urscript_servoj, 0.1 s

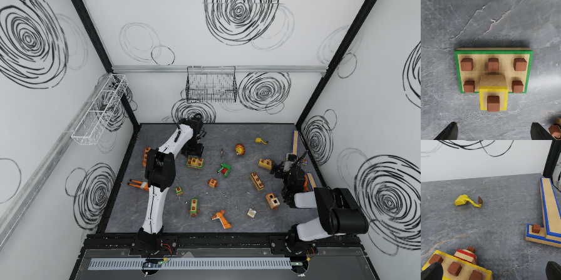R joints -3 86 14 56 3 3, 368 -326 96, 96 -8 -28, -9 -100 -3, 92. L joints -20 129 119 -80 0 -9, 408 151 93, -1 0 -100, -20 -98 0, 64. Camera -126 65 886, 64 -1 -77, 0 -100 1
servoj([-0.0451, 1.5060, 0.2506, 0.9697, 0.0441, 0.0529]) # right
rq_move(0) # right
servoj([-0.3572, 2.2581, 2.0741, -1.3973, -0.0016, -0.1645]) # left
rq_move(78) # left

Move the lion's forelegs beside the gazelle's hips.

servoj([-0.3529, 2.2466, 1.9654, -1.2908, 0.0005, -0.1686]) # left
rq_move(80) # left
